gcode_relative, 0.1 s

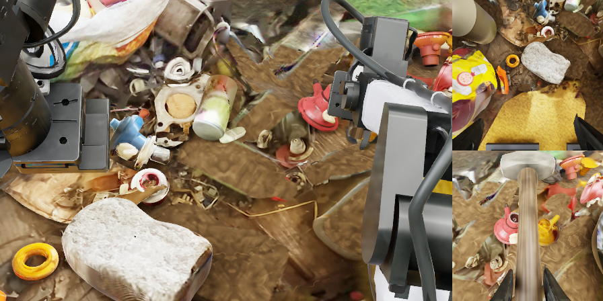R 588 -297 165, 77 -21 -61, -27 -96 0, 30. L 276 113 348, 48 -1 -88, 0 -100 1, 92. Camera -125 -2 735, 72 -10 -69, -7 -100 6

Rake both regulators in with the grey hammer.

T1 G91 G1 X-0.5 Y-0.1 Z0.2 A0.0 B0.0 C0.0 S0.0
